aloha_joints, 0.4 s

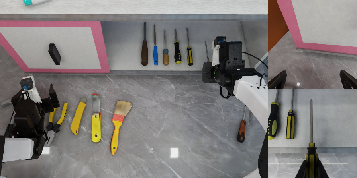R joints 4 97 64 -20 3 5, 431 -278 100, 57 0 -82, -2 -100 -1, 20. L joints -1 90 15 58 -13 -2, 361 339 84, 92 22 -34, 20 -98 -8, 96. Camera -1 -9 879, 42 1 -91, 0 -100 -1
[-0.019, 1.572, 0.254, 1.009, -0.228, -0.028, 1.00, 0.077, 1.693, 1.116, -0.355, 0.044, 0.079, 0.21]

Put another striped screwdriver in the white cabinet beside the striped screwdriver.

[-0.019, 1.572, 0.254, 1.009, -0.228, -0.028, 1.00, 0.096, 1.919, 1.386, -0.395, 0.061, 0.098, 0.02]
